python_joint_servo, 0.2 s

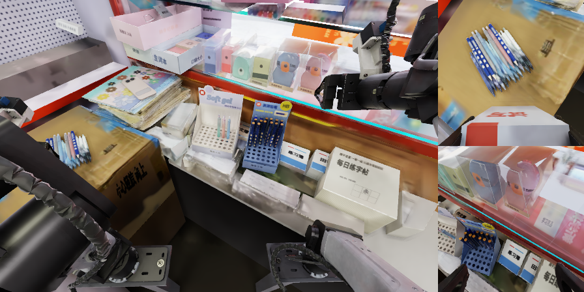R joints -17 51 66 -49 -14 -11, 271 -271 378, 84 0 -55, 1 -100 2, 93. L joints 63 67 62 -59 27 58, 187 430 262, 57 13 -81, 3 -99 -15, 82. Camera -91 10 605, 67 -2 -74, -2 -100 1
right.servo_j([-0.304, 0.894, 1.147, -0.859, -0.249, -0.195])
right.gripper.move(0.093)
left.servo_j([1.104, 1.172, 1.073, -1.031, 0.470, 1.016])
left.gripper.move(0.082)

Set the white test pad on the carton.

left.servo_j([0.740, 1.094, 1.077, -0.957, 0.088, 0.501])
left.gripper.move(0.081)
